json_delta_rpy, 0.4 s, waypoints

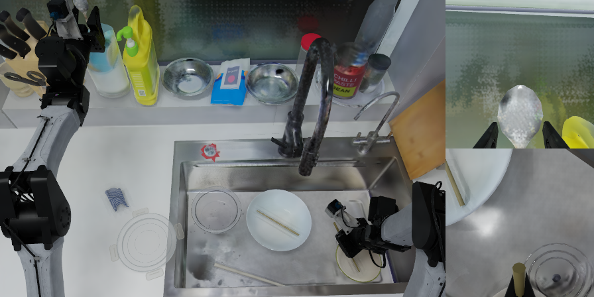R 335 -343 -137, 33 24 -91, 58 -81 -1, 4. L 710 321 355, 97 -7 25, -7 -100 0, 47. Camera -1 0 858, 54 0 -84, 0 -100 0

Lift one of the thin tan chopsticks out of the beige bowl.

{"right": {"position": {"x": 1.2, "y": -1.1, "z": -0.1}, "rotation": {"roll": -0.2, "pitch": -0.2, "yaw": -0.2}, "grip": 0.00}, "left": {"position": {"x": 0.0, "y": 0.0, "z": 0.2}, "rotation": {"roll": 0.3, "pitch": 0.2, "yaw": -0.2}, "grip": 0.62}}
